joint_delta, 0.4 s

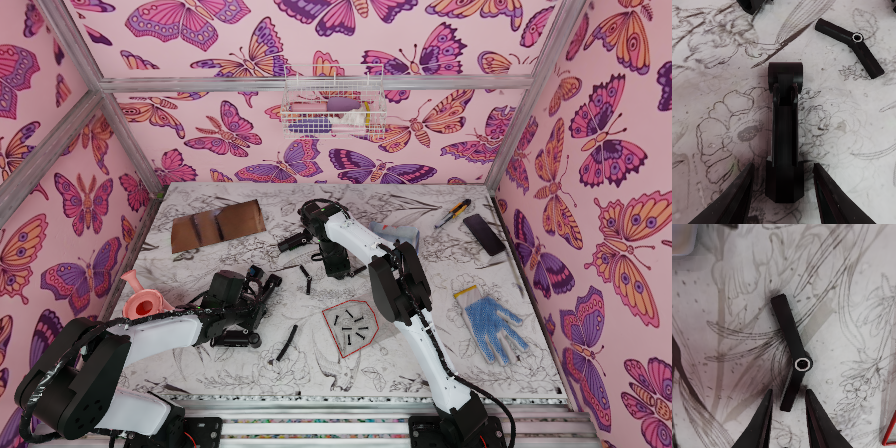R joints 35 143 126 -76 7 114, 399 -57 15, 1 -14 -99, -98 -19 2, 27. L joints -25 84 29 1 1 2, 297 165 20, 53 -27 -80, -45 -89 0, 52. Camera -116 -51 884, 62 0 -78, 0 -100 -1

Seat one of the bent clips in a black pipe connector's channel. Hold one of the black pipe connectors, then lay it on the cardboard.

R500506505497500500473 L500500499502498498458
